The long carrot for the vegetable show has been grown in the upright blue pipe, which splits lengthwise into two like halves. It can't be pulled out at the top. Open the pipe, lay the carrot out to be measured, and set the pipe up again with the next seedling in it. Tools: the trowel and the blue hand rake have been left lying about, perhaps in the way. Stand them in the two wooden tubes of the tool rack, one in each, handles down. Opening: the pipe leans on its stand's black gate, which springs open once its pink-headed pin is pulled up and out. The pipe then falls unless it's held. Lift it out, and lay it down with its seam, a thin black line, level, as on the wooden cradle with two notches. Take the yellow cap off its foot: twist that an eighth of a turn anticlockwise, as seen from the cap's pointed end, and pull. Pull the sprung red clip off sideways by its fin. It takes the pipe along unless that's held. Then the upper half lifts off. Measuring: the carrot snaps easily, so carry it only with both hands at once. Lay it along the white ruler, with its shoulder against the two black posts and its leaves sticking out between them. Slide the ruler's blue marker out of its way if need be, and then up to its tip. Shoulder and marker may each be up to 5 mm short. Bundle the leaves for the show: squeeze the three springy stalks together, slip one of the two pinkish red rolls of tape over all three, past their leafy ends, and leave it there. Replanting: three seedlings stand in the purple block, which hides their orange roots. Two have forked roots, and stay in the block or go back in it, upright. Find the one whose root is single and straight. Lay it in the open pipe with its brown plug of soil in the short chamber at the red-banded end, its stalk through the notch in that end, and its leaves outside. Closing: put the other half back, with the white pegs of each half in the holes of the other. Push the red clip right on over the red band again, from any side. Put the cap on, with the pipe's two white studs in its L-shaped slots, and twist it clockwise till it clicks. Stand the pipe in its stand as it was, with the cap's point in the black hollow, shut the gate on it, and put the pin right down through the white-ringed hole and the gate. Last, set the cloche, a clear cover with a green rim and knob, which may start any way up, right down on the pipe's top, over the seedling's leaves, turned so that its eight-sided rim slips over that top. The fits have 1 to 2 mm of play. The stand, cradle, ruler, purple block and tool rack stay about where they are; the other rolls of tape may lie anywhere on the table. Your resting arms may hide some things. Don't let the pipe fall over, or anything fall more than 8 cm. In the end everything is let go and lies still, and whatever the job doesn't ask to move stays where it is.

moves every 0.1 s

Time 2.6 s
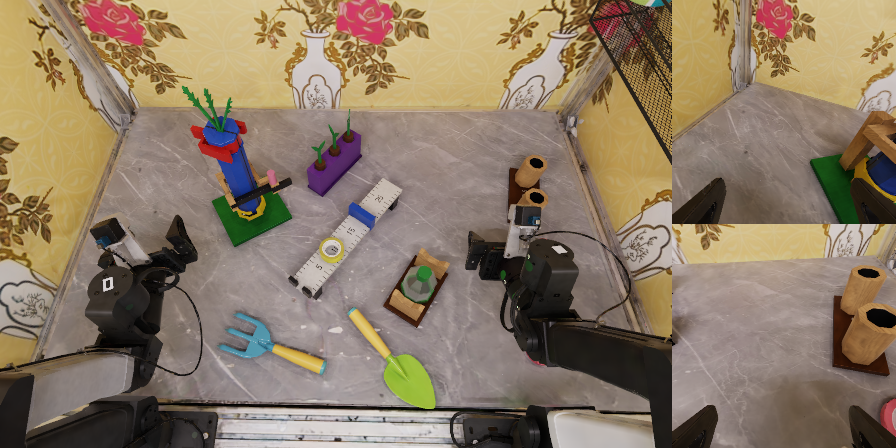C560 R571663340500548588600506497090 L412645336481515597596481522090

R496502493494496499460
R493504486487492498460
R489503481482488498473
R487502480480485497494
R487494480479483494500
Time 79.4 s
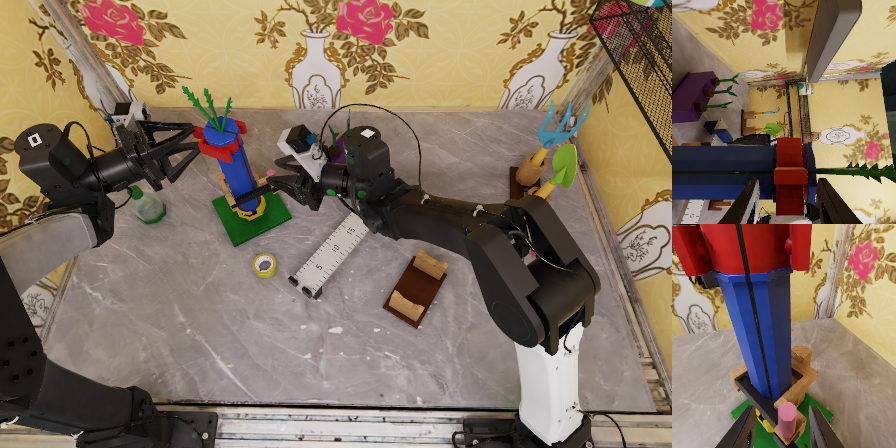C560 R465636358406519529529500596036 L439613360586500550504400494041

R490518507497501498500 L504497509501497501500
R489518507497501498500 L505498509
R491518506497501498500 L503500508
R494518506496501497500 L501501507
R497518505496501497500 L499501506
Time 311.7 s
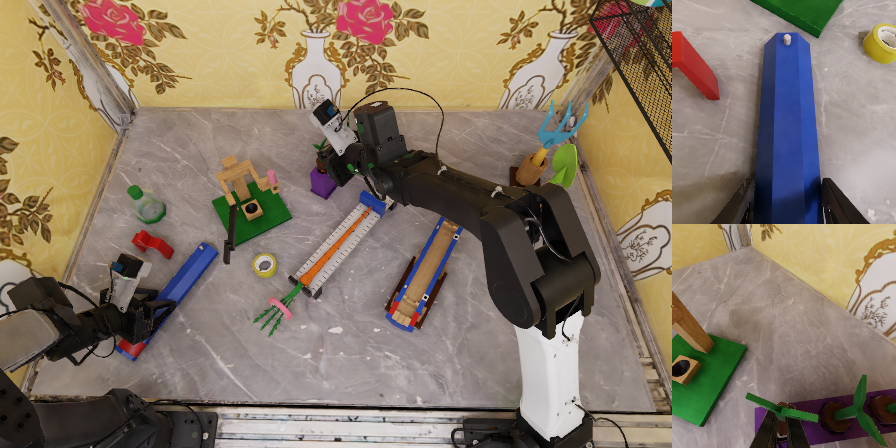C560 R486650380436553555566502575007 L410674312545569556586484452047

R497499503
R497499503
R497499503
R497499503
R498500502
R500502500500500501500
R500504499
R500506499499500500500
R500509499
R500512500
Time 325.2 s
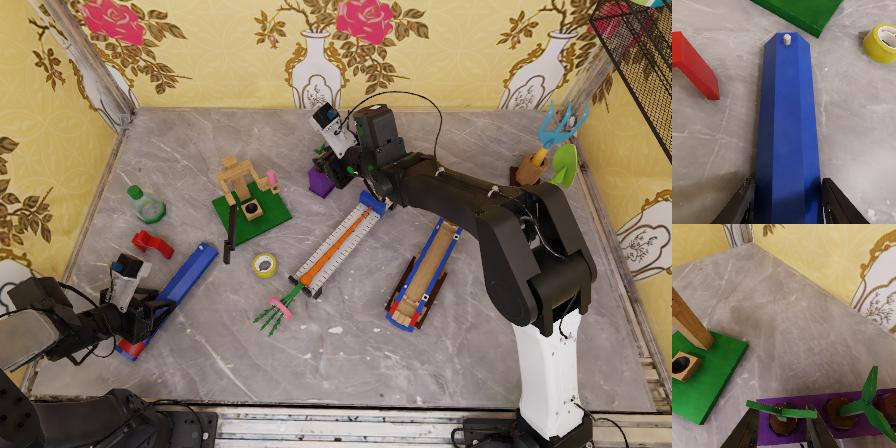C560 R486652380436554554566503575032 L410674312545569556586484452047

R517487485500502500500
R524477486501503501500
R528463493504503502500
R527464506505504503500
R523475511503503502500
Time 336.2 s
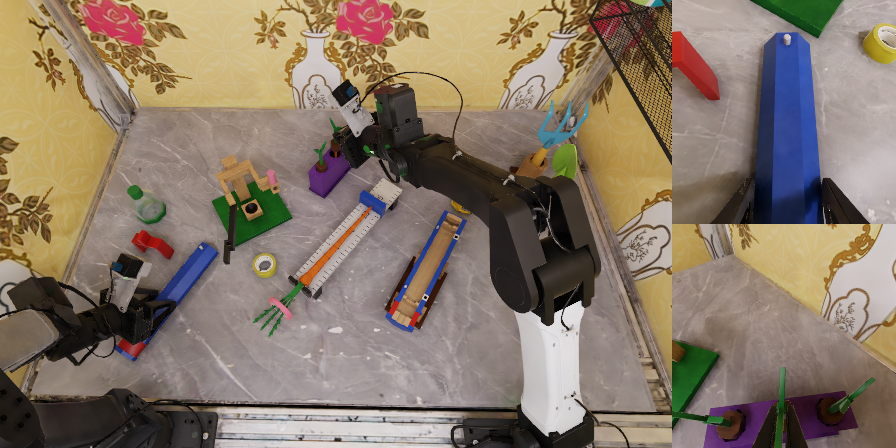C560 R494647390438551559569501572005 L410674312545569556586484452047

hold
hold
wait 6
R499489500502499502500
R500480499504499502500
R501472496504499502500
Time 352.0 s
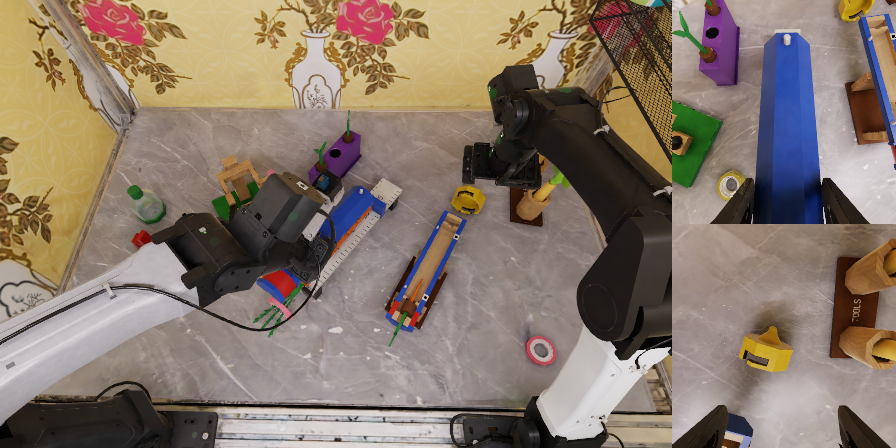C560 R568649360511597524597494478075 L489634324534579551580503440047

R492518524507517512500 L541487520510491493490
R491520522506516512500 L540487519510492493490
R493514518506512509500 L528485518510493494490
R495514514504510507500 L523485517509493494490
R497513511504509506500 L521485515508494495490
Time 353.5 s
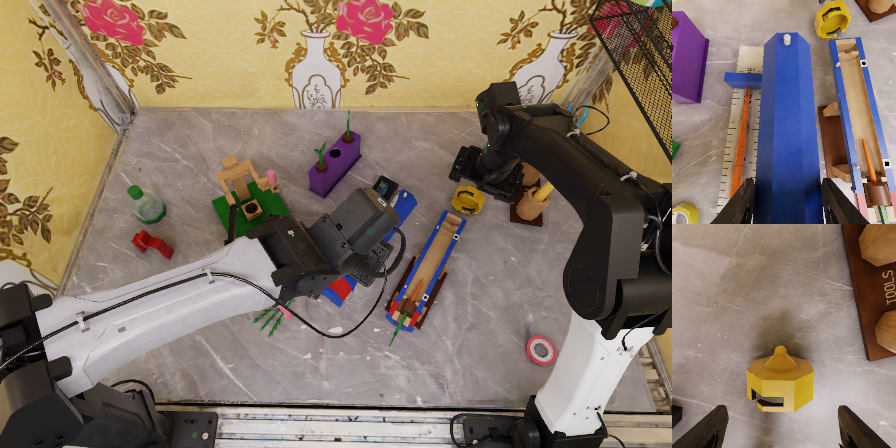C560 R567661365507597523587505452075 L509639324535579551582501442047

R498504507503501502500 L507485513507495496490
R498504507502501502500 L506485512507496496490
R498503507502500502500 L507485512507496496490
R498503507503500502500 L506485512507496496490
R498503507503500502500 L506485512507496496490
R498503507503500502500 L506485512507496496490
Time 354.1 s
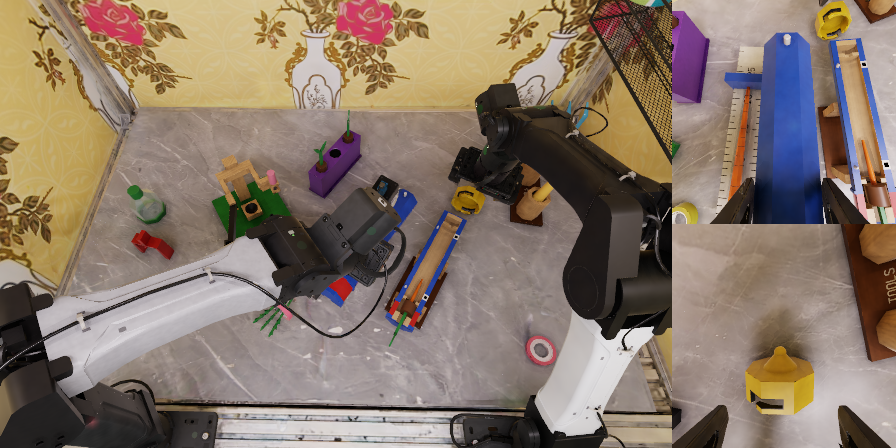C560 R567661365507597523587505451075 L509639325535578551582501443047

R498501508503500502500 L506485512507496496490
R498501508503500502500 L506485512507496496490
R498501507 L506486511507497497490
R498501506 L505490508505497498490
R499501505 L503495505503498499490
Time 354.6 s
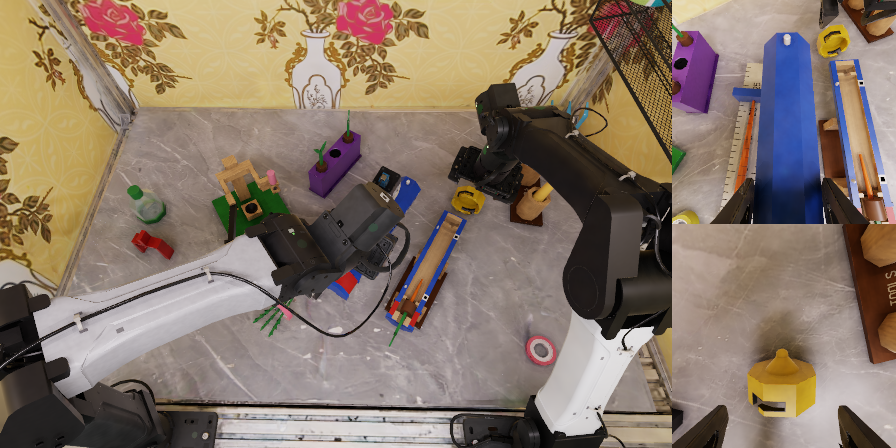C560 R567661365507597524587506451075 L510635327536575556583502445047

R499501505 L501500502
R499502505
R499502505
R499501505
R499502505
R499502505
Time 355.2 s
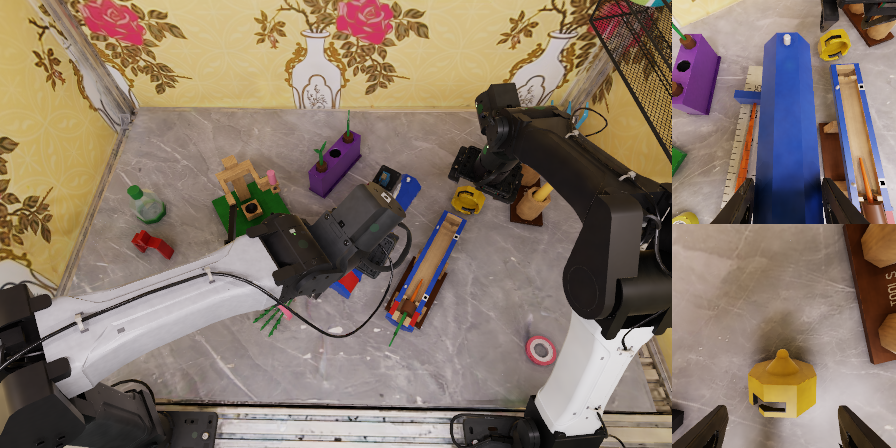C560 R567661366507597524587506451075 L510635327536574558584502446047

R499502504
R499502505
R499502505
R499502504
R499502505
R499502504
R499510504499500502500 L514500501504498497490
R499519504497500501500 L529499503508496493490
R499519504497500501500 L529498503507496493490
R499520505497500501500 L532499501506496493490
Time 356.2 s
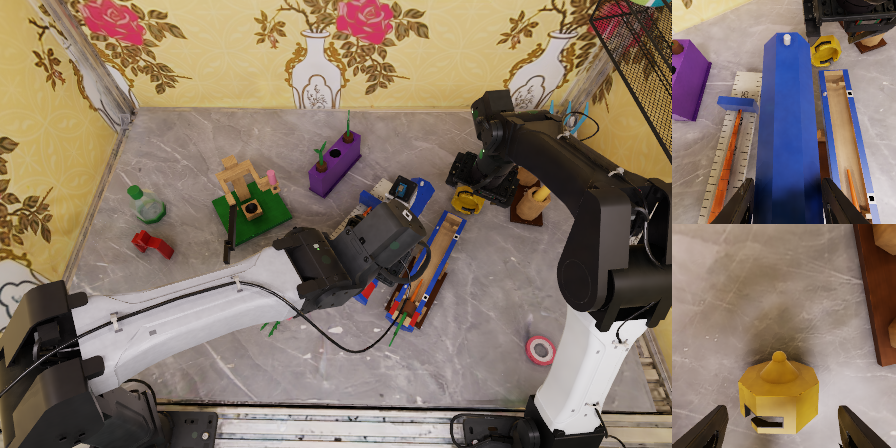C560 R567667365507598520587504451075 L518638326537570561585502447047

R499517506498500501500 L534497500505495492490
R498511507 L528493502505496492490
R499511508500500501500 L532496497504497492490
R499509509500500501500 L532499497504497492490
R498507509 L527497500504496493490
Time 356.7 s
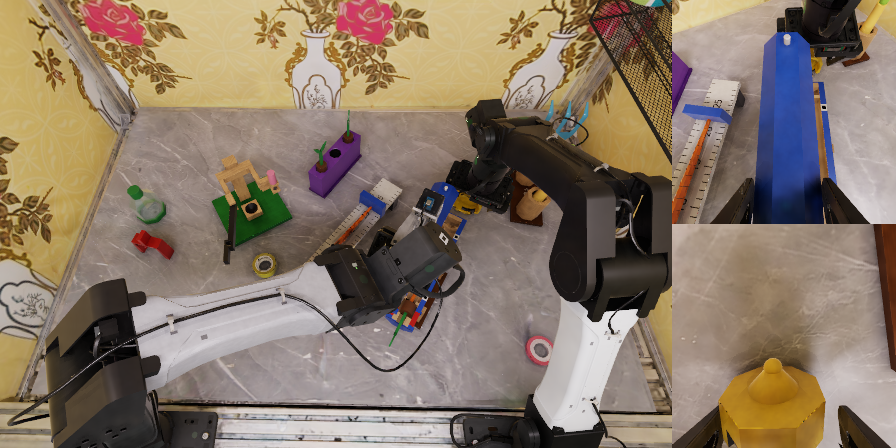C560 R567672364507599515587501451075 L530641323540566564586498449047

R498508509500500501500 L525503497502498494490
R498508509 L519505498501498496490
R498507509 L516503500501498497490
R499504508 L511506499499499499490
R499501508 L506506499498500500490
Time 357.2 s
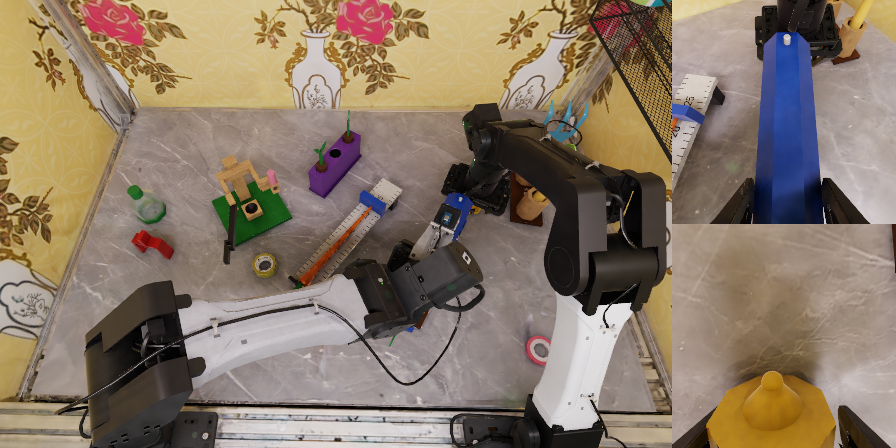C560 R567675364507599513587500451075 L536646321540565564586497449047

R499500508 L503506499498500501490
R499500507 L502506499498501502490
R499500507 L502504499
R499500507 L502504499
R499500507 L501506498498501502490
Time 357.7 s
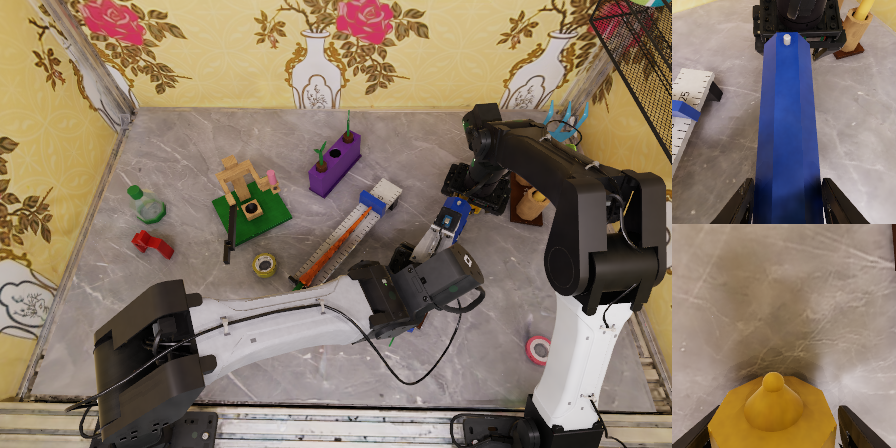C560 R567675364507599513587500451075 L536648321539567564586497450047

R499500507 L502507498497501502490
R499500507 L502509498497501503490
R499500506 L501507498497501502490
R499499505 L501504498498501502490
R499499504 L500501498
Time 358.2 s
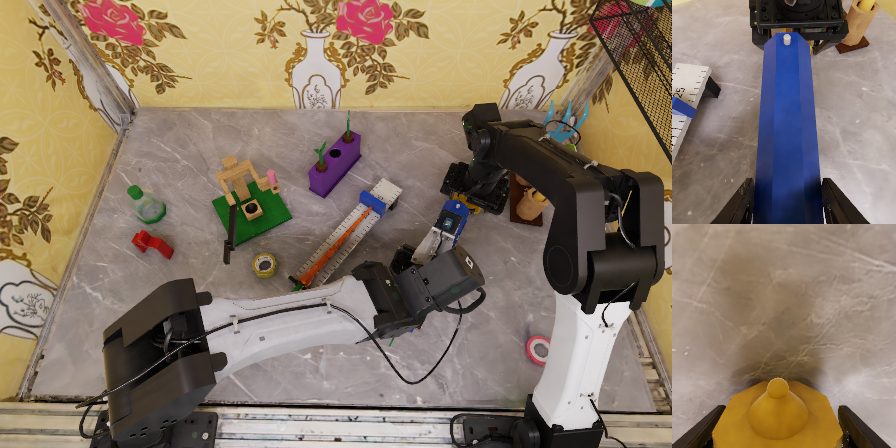C560 R566676365507599514587501451075 L536651321538568563587498450047

R500498503 L500501498
R500499503 L500501498
R500499502 L501500498
R500499502 L501500498
R500499502 L501500498
R500499502 L500501498
R500499502 L500501498
L500501498
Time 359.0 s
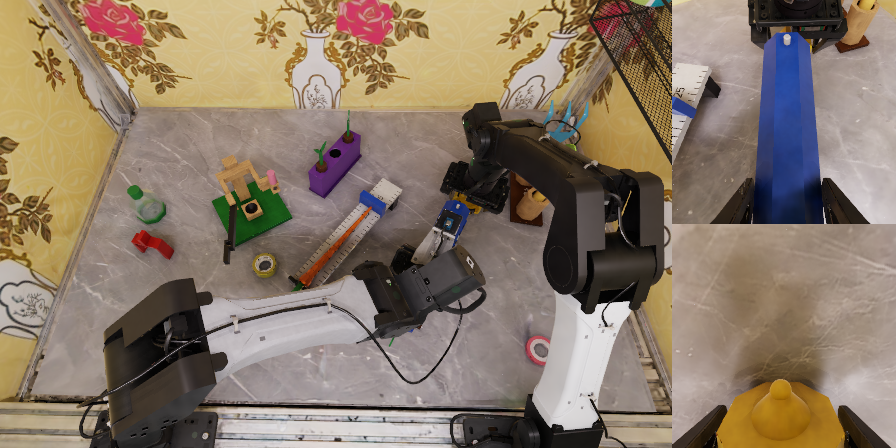C560 R566676366506599515587502451075 L536651321537568563587499450047

L500501498
L501500498
L501500498
L501501498
L501501498
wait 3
R500500500499500500460 L500502498
R500500500499500500460 L500503498
R500500499499500500460 L500505498499501501490
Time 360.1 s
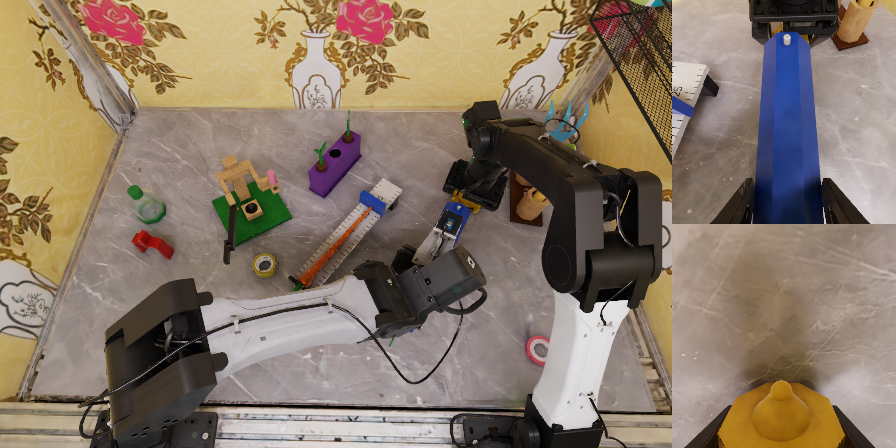C560 R566676367506599515587502451062 L537651321538569562586499449047

R500500497499500500460 L500506498
R500500497499500500460 L500505499
R501500497 L500504499
R501500497 L499502499
R500500497
R500500497
R500500497
R500500497
R500500497
R500500497
R500500497
R500500497
R500500497
R500500497
R500500497
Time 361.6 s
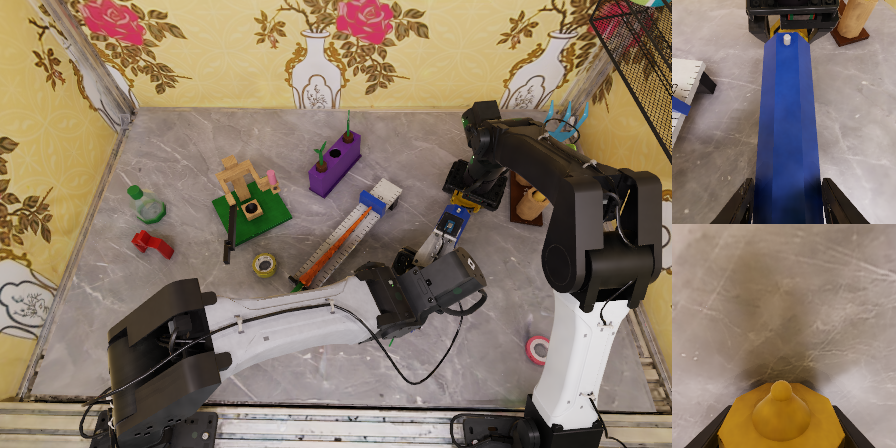C560 R566676367506599515587502451062 L537652320537570561586499449047

R501500497
R501500497
R500500498
R500500498
R500500498
R500500498
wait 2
R500500498
R500500498
hold
L501498502
L501497503
L501497503
L501497503
L501497503
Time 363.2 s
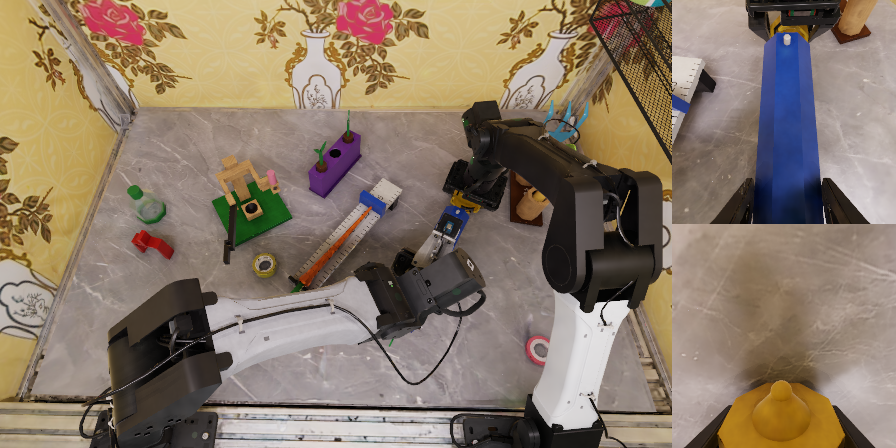C560 R566676367506599516587502451062 L536653320537570561586499449047

L501497503
L502497502
L502497502
L502497501
L502497502
L502497501
L502497502
L502497501
L502497502
L502497501
L502497501
L502497501
L502497502
L502497502
L502497501
L502498501
L501498501
L501498501
L501498501
L501498501
L501498501
L501498501
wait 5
L499502501
L499502501
L499502501
L499502502
L499503501
L499505501
L499507501499499501490
L499509502
L499511502
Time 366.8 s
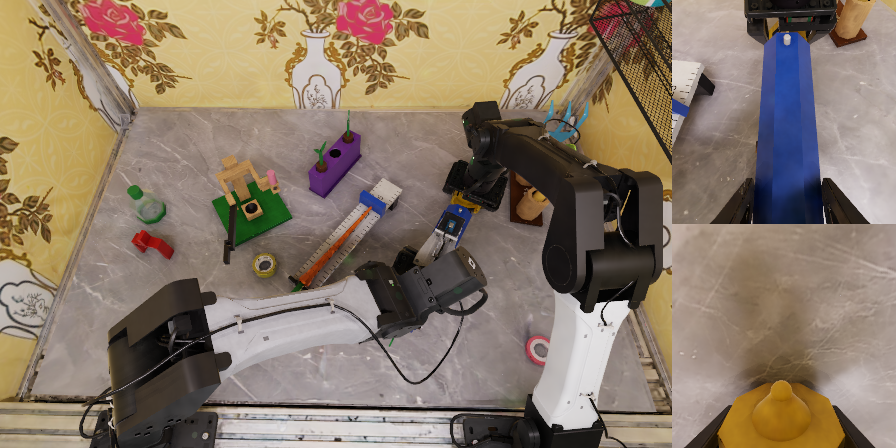C560 R566676367506599515587502451062 L537652320538569561586499448047

L499513502499499502490
L499512501
L499510501
L499508501
L499508501
L499508501
L499509501
L499508501
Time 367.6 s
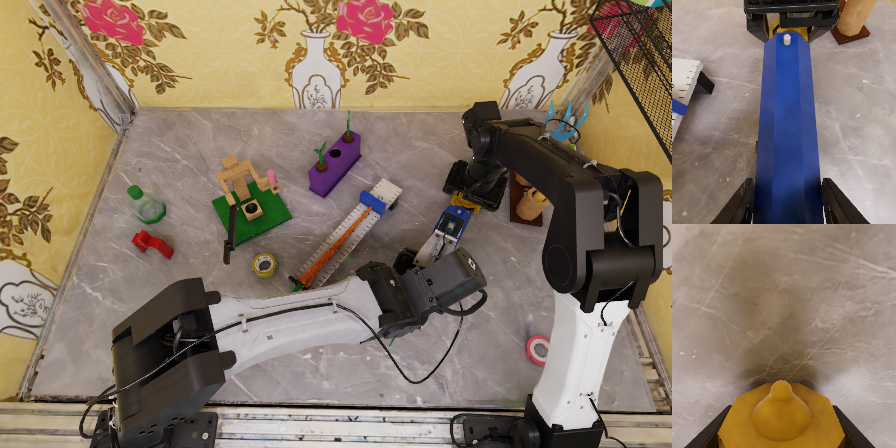C560 R566676367506599515587502451062 L537653320537570561586499448047

L499508501
L498507500
L498507500
L498507500
L498507499
L498507500
L498507500
L498507500
L498507499
L498507499
L498507500
L498507500
L498507500
L498507500
L498507499
L498507499
L498507499
L498507499
L498505499
L498502499
L498500499499500500490
L498498499
L497496499
L497494499
L496495500
L495495500
L495495500
L495495500
L495495500
L495495500
L495495500
L495496500
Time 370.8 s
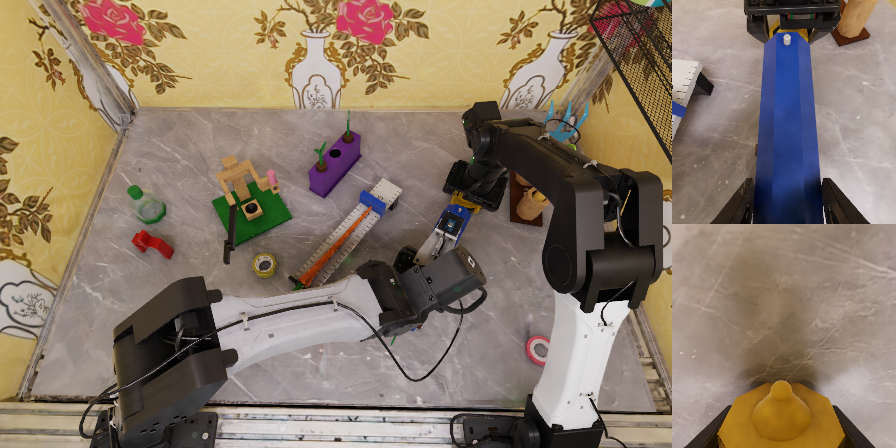C560 R566676367506599515587502451062 L537653321538570561586498449047

L496496499
L496496499
L496496499
L496496499
L496496499
L497496499
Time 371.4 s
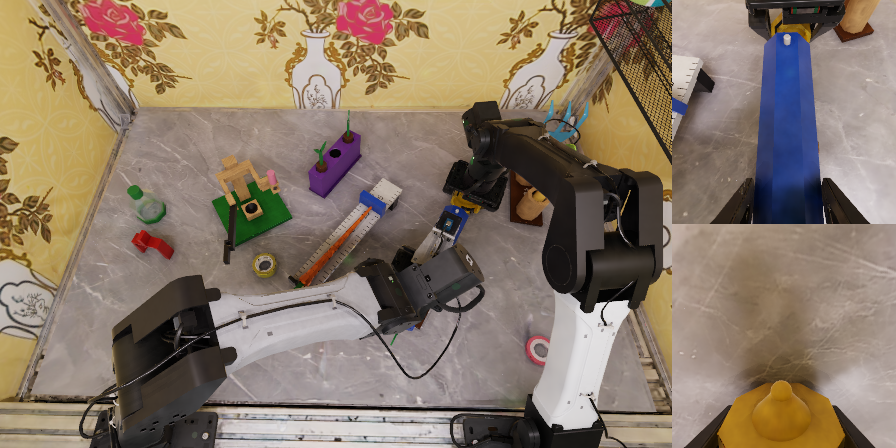C560 R566676367506599515587502451062 L537654321537571560586499449047

L499494499
L499494499
L499494499
L499494499
L499494499
L500494500
L501494500
